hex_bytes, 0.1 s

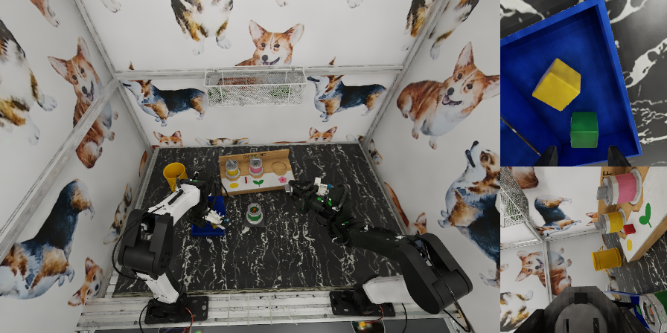R 143 693 471, -71 13 69, 1 98 -17, 53. L -204 828 408, -11 99 5, -33 1 -94, 40. Camera 878, -1 77 64, 100 1 0

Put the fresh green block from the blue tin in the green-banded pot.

80080080080080080089D8047FA8418087FB7FF8B8
